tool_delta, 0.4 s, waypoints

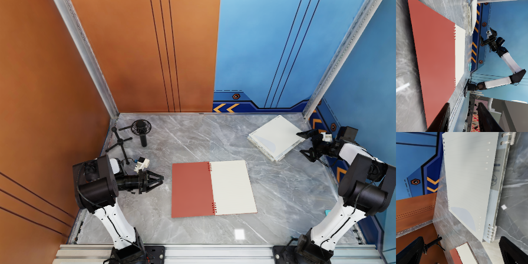R 488 772 561, -47 58 67, 33 82 -47, 93. L -165 793 381, 95 24 21, 24 -97 4, 36. Camera 890, 0 77 63, 100 0 0

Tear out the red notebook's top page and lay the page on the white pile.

done
